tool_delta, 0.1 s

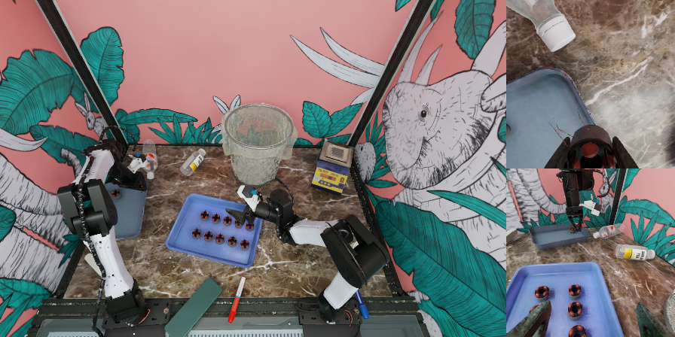R -39 734 446, -90 17 41, 40 -6 91, 80. L -431 819 551, 20 97 12, 95 -17 -25, 35. Camera 900, 3 77 63, 100 -4 0

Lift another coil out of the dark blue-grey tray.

R500500500500500500501 L507545468488503497487
